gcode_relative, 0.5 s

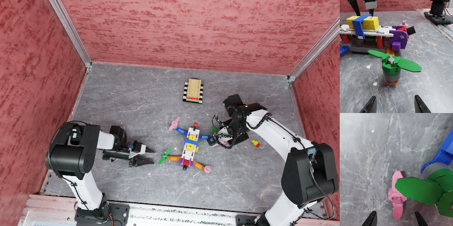R 330 -183 49, 0 1 -100, 88 48 0, 41. L 224 141 35, -3 -98 -21, -100 3 0, 44. Camera 25 54 827, 47 3 -88, 8 -100 1

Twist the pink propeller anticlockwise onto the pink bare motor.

T1 G91 G1 X0.2 Y0.4 Z-8.8 A0.0 B0.0 C0.0 S42.6
T2 G91 G1 X0.0 Y0.1 Z-0.4 A0.0 B0.0 C0.0 S43.7
